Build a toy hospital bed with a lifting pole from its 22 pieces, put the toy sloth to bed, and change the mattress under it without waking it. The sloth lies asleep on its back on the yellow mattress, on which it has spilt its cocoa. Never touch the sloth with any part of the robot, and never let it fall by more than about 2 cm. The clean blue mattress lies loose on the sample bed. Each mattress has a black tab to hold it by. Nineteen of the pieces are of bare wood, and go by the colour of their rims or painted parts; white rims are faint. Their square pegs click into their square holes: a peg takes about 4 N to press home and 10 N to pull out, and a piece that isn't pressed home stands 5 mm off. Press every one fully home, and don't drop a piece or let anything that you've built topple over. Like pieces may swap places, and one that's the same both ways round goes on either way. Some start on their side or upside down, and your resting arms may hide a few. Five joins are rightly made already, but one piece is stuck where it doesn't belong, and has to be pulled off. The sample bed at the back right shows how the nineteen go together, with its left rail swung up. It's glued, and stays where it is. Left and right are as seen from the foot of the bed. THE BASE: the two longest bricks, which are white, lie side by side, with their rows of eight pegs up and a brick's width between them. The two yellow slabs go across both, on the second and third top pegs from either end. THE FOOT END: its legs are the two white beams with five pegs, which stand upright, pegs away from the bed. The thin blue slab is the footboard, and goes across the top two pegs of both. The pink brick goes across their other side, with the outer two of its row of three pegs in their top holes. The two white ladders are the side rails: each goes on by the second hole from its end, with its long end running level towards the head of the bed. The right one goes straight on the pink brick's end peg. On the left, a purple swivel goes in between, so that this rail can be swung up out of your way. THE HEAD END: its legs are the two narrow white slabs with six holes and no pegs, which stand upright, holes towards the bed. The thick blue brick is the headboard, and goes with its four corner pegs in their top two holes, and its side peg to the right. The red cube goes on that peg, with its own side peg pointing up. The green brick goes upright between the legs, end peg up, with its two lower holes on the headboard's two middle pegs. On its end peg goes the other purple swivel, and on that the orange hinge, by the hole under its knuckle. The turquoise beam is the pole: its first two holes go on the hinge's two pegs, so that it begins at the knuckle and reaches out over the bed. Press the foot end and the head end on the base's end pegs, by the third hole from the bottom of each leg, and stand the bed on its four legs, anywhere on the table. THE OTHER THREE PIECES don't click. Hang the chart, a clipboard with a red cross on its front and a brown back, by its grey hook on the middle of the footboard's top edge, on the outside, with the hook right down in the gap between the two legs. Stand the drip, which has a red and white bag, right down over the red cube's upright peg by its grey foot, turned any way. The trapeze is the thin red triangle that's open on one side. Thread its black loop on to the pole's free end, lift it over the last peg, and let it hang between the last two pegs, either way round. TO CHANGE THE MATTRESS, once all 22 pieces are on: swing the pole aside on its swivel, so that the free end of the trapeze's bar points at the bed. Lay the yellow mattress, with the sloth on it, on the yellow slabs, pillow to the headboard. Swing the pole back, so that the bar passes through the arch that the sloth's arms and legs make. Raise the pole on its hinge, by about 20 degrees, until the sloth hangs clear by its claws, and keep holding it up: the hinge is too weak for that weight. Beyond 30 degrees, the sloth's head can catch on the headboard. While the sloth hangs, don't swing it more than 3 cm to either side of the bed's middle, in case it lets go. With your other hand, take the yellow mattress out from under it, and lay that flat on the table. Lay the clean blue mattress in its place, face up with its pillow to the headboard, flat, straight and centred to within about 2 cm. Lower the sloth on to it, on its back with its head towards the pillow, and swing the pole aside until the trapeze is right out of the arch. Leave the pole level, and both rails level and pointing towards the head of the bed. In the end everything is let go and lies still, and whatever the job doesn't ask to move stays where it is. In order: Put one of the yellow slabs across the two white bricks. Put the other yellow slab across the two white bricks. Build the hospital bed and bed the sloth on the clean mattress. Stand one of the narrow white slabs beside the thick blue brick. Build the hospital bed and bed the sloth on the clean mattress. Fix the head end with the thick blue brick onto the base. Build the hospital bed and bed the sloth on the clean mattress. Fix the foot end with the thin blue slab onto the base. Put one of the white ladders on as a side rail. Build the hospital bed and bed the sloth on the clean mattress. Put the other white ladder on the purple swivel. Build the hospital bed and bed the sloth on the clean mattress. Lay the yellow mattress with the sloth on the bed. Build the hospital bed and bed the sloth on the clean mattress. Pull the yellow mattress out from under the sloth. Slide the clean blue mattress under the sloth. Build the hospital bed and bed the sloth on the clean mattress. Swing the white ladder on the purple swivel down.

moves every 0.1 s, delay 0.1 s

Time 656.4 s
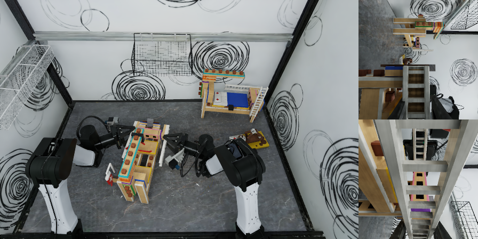C550 R485688382408499538502400501031 L454688393590501543500400501032

R500507499471500501490
R501508497465500501490
R501508496461500501490
R501508496457499502490
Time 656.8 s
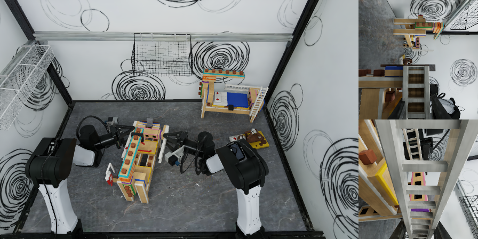C550 R485687382408503538506402521031 L454688393590501543500400501032

R502508495454499502490
R502508495453498503490
R503507494452498503490
R503507494451498503490
